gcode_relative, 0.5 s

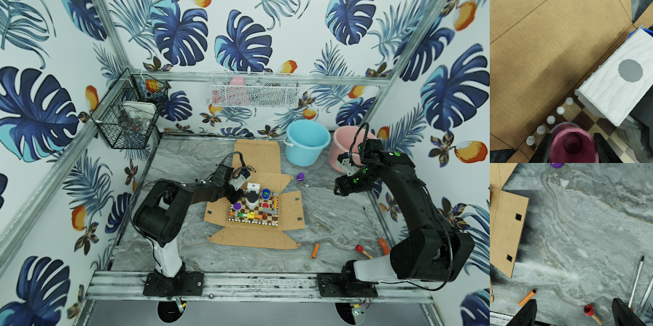R 288 -316 205, 23 6 -97, 25 -97 0, 69. L 363 83 56, 40 -50 -77, -77 -63 0, 37. Camera -135 84 854, 64 -2 -76, 0 -100 3

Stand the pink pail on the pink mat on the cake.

T1 G91 G1 X0.0 Y0.0 Z0.0 A0.0 B0.0 C0.0 S69.6
T2 G91 G1 X0.6 Y-0.3 Z0.5 A0.0 B0.0 C0.0 S32.1
